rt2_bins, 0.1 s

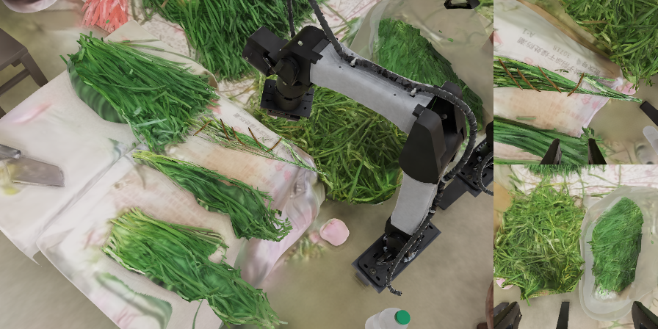R 277 -224 308, 46 -2 -89, 0 -100 2, 93. L 358 216 176, 16 -9 -98, -78 -62 -7, 25. Camera 18 606 941, 35 -29 -89, -65 -76 0

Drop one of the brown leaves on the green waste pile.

0 128 128 128 128 128 128 0 130 128 119 132 132 115 203
